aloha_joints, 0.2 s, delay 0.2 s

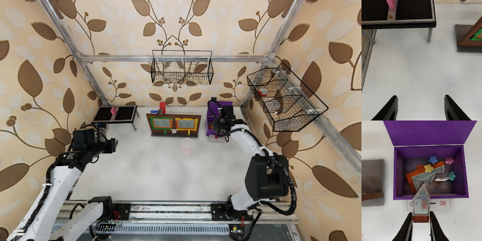R joints 4 94 72 -34 5 7, 427 -290 142, 57 -4 -82, -7 -100 0, 21. L joints 3 56 51 -42 2 2, 288 318 199, 70 0 -72, -1 -100 0, 59. Camera -55 -54 801, 63 0 -78, 0 -100 0
[0.052, 0.970, 0.890, -0.726, 0.039, 0.038, 0.60, 0.068, 1.640, 1.264, -0.587, 0.083, 0.122, 0.22]

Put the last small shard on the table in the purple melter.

[0.052, 0.970, 0.890, -0.726, 0.039, 0.038, 0.61, 0.002, 1.803, 1.321, -0.406, 0.048, 0.063, 0.16]
